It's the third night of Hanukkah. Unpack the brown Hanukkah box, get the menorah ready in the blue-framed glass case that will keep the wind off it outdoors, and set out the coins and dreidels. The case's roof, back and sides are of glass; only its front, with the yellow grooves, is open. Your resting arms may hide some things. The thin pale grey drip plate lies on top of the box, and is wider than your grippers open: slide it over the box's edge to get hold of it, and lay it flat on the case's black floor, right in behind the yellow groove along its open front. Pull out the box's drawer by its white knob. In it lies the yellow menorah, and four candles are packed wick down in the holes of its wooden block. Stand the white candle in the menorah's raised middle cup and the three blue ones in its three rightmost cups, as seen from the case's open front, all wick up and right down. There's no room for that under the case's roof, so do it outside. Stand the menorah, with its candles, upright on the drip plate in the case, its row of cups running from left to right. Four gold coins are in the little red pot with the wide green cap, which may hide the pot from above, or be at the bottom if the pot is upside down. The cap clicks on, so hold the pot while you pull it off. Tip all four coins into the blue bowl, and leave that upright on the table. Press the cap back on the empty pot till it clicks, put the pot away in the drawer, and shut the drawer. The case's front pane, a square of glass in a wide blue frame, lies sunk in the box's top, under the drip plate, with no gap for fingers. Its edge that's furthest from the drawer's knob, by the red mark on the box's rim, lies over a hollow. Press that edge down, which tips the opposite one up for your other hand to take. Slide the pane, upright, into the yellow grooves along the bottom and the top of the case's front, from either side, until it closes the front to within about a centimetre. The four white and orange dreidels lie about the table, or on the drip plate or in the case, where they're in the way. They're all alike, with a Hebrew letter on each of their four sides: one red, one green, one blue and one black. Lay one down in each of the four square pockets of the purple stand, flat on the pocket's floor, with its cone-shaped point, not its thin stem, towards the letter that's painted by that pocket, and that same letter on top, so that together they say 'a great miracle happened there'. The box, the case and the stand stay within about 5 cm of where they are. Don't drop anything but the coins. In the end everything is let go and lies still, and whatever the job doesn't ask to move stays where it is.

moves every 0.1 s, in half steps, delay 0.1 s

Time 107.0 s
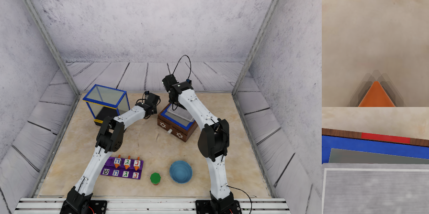C549 R529677406530580552586501449060 L477718433491571570599500513057

L500494500500500500466
L500490500500500500466
L502490500500500500482
L502492500500500500494
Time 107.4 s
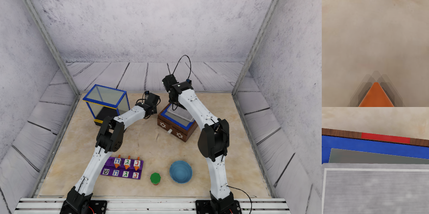C549 R529677406530580552586501449060 L477718433491571570599501513029

L502490500500500500494
L500490500500500500494
L502492500500500500504
L502490500
L502490500
L502492500
L502490500
L500490500
L500490500
L500490500
L502492500
L502490500
L502492500
L500490500
L500490500
L500490502
L502490500
L502492500
L502492500
L500490500
L500490500
L500492500
L502490500
R510466525513504509500 L502460500
R519430549525506520500 L500428500
R517432549525504520500 L505400480500498498500
R516448537519504515500 L509384459502496498500
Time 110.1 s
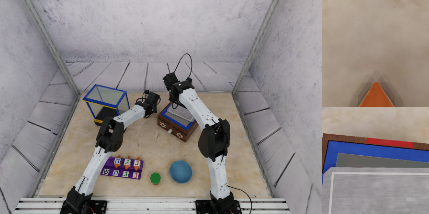C549 R530671410526578557585510448060 L477715433490571570599501513030

R507478520509502507500 L513376421502492498500
R499492512 L523356396504488496500
R497494510 L532350378508486493500
R497496510 L532356374508484493500
